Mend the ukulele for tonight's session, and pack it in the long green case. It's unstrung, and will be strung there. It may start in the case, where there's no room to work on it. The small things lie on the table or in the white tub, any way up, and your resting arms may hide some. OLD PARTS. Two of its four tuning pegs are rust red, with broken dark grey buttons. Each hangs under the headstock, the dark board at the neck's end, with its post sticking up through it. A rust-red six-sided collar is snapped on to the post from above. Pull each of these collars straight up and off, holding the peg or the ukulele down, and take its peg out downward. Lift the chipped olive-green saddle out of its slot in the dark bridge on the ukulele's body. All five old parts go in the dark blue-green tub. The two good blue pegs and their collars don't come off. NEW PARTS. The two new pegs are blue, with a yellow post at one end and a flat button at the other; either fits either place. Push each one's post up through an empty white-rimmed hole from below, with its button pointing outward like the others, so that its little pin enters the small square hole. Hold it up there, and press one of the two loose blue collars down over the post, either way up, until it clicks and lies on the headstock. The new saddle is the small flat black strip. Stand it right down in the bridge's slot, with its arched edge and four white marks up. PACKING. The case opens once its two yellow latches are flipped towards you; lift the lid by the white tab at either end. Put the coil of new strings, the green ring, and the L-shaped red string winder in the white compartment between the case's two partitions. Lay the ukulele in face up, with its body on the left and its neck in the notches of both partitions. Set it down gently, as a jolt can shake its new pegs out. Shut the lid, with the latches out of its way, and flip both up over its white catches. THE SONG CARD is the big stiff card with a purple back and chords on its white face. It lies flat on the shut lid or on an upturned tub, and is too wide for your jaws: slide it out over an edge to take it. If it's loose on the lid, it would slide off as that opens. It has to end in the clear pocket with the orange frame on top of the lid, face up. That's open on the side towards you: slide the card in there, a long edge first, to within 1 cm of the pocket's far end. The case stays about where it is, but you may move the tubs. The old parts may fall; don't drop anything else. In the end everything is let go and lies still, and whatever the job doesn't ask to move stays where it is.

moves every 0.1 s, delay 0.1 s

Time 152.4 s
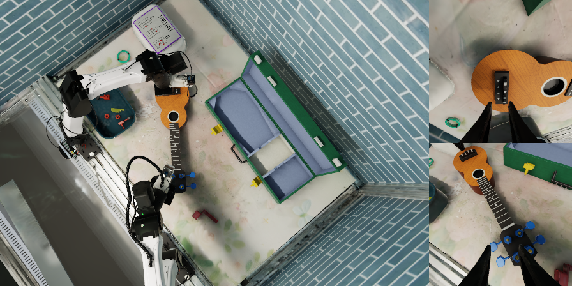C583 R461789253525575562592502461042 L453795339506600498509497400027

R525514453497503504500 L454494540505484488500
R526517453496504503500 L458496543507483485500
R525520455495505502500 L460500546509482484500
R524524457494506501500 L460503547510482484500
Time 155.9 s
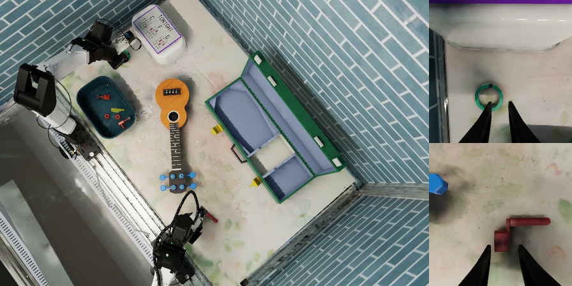C583 R484814215536585538578495437042 L408807376530592524562500421027

R503506506 L499521496
R502507506 L498524495497500501500
R502506506 L498524494497500501500
R502505506 L498523494497500501500
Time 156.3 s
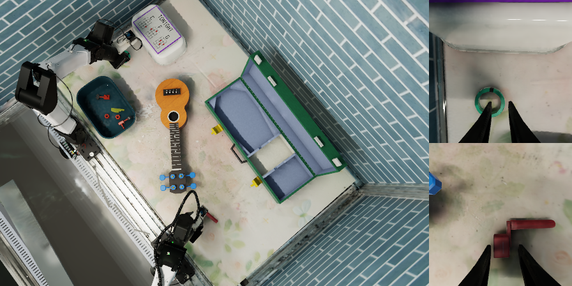C583 R484817215536585538578495437042 L409809377531592525562501421027

R502502506 L498519493497500501500
R501500505 L498516493497500501500
R501499504 L497514492497500501500
R501499503 L497515491497500501500
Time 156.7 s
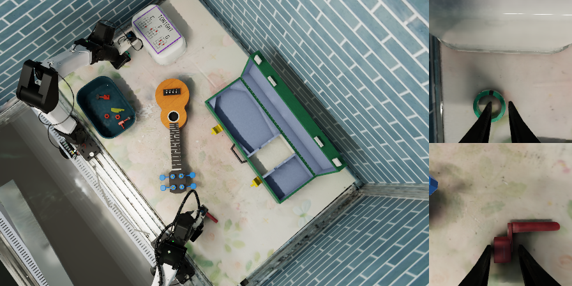C583 R484818216536585538578495437042 L409811378531592525562501421027

R501499503 L497515491496500502500
R500499503 L497515491496500502500
R500500502 L497512492497500501500
L498508494
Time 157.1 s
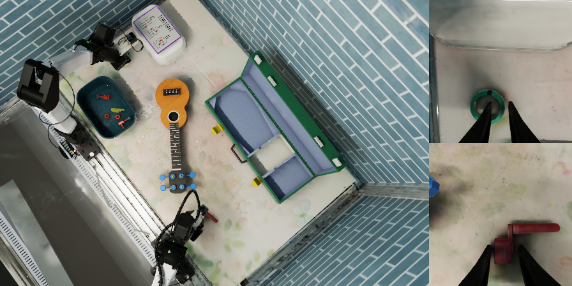C583 R485818216536585539578496437042 L409813377530592524562500421027

L499503497
hold
hold
hold
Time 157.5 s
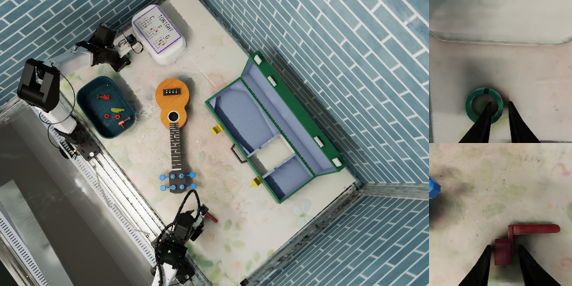C583 R485817217536584539578496437042 L408815376530593523562499421027

R500500500499500500460 L500500500500500500472
R500500500499500500460 L500500500500500500472
R500500500500501500480 L500500500500500500490
R500500499499501500479 L500500500500500501493
